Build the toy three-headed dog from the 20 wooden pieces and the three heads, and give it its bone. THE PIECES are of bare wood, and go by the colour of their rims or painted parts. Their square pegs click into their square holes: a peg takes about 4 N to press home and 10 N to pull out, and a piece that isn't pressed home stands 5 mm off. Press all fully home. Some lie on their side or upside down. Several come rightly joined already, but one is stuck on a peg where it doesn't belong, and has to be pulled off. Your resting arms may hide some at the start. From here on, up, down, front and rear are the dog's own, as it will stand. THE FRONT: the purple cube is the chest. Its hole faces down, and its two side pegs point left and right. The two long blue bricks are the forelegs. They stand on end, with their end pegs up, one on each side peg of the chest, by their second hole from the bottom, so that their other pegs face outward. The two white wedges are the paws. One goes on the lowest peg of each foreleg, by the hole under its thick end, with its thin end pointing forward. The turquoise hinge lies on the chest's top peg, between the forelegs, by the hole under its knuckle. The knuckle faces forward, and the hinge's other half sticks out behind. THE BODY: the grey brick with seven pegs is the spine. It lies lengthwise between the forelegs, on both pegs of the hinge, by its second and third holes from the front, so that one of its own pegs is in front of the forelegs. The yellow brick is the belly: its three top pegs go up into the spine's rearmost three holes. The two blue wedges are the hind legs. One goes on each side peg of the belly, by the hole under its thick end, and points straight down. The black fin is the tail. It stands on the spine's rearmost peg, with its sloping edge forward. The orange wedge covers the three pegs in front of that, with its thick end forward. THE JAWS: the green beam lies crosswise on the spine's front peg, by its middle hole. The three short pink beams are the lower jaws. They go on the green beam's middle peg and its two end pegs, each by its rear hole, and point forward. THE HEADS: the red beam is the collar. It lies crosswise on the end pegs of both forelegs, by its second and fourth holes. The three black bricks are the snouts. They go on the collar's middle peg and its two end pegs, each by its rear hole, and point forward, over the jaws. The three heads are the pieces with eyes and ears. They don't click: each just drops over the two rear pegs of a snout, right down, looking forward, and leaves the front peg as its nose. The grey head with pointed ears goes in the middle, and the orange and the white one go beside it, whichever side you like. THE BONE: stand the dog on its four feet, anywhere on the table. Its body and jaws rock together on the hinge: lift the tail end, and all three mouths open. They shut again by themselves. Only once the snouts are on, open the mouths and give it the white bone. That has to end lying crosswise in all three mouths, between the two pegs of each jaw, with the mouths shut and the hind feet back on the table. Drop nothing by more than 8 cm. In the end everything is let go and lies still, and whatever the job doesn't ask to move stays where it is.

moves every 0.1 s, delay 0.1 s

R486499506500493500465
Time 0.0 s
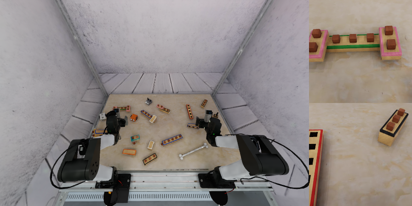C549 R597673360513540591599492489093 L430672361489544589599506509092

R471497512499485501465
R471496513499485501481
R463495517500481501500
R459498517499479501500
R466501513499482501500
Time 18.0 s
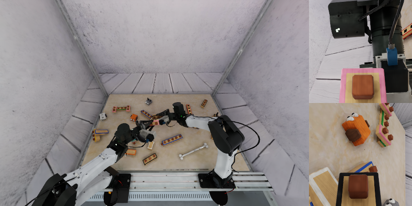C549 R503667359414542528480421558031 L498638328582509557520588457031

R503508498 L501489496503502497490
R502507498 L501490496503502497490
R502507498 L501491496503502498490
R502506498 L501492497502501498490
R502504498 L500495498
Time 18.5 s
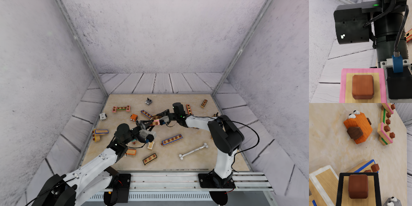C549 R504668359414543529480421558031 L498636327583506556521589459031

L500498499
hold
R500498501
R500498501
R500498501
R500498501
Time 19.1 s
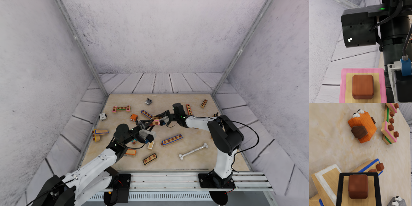C549 R504669358415544528480422559031 L498635327583505555522589460031

R500498501
R500498501
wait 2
R500494510496506504490 L488505508496494497490
R501489520492511507490 L476509517491487493490
R502487524490516510490 L467515525488483491490
R502486526489517511490 L462522530486481490490
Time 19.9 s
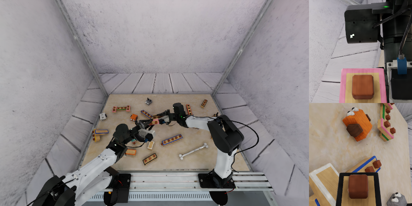C549 R505669360415542531486425564031 L496635328581504558527586457031

R501486520492515510490 L469521525488485492490
R501487520492515510490 L470523525488485492490
R502488520491516511490 L469522526488485491490
R502491517492514509490 L472519523490486492490
R501493517491514509490 L469521524489485491490
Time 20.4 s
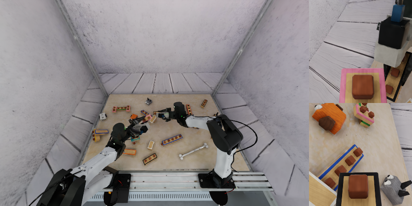C549 R506666367417537542507433574031 L485641339569506572544576452031

R500495517491515510490 L467520525489484491490
R499496515492513509490 L470519522490486492490
R499496516492514510490 L469521523489485492490
R501495517491515511490 L468520525489485491490
R500494516493513509490 L471517523491486492490
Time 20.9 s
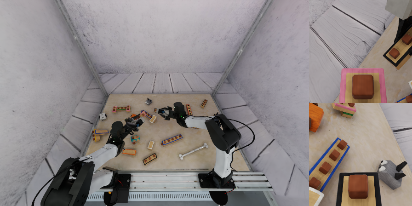C549 R508666372423535552528445579031 L474649348556511582560562450031

R500496517493514510490 L469515525491485492490
R500496519492516510490 L467511527492484491490
R499495517494514509490 L470509525493486492490
R498495518494514510490 L468513526492485492490
R497495518494515511490 L467515527490484491490
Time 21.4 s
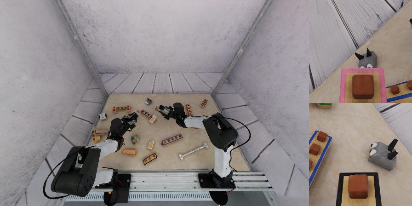C549 R510669377429536560545458578031 L465654356544516588573551454031

R496495517495513510490 L470514524492486492490
R497498517494514511490 L467516524490485492490
R498499518494515512490 L466521525488484492490
R497497516495513510490 L469520522489486493490
R497499517495514510490 L467524522488485492490
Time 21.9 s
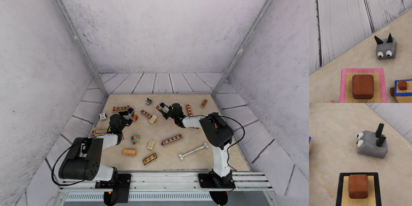C549 R512672382436537568562472573031 L455657366532521592584538462031

R497500519494516511490 L465527522486484492490
R496500517495514510490 L468525520487485493490
R498505517494515510490 L466526521486484492490
R499508517494515511490 L464529522485484492490
R498506516495513510490 L468528518486485493490
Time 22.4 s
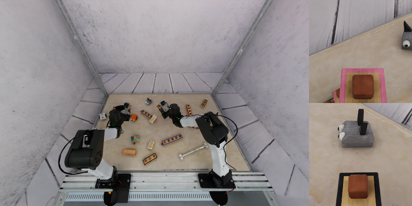C549 R513677387445539574576487563031 L446662375520529594593526472031

R497515514496512509490 L466530518486485493490
R497522513496512509490 L466531517485484492490
R495522512498510508490 L467529517486485493490
R495511509500507505490 L465530517485484492490
R494496507503504504490 L466531515485485492490
